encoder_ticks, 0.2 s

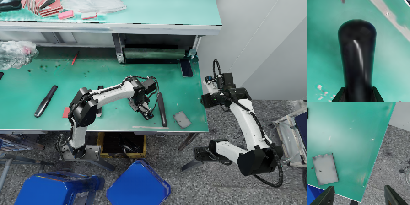R joints 8 63 59 -61 -5 -11, 247 -317 177, 40 14 -91, 33 -94 1, 64. L joints -53 118 95 -65 0 88, 244 44 68, 2 -3 -100, -63 78 -3, 33. Camera -168 -17 951, 45 -2 -89, 0 -100 2
2135,2770,2723,1352,1995,1927,64,1450,3391,3130,1310,2049,3053,33

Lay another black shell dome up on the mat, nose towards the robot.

2135,2770,2723,1352,1995,1927,64,1409,3445,3215,1262,2045,3193,18
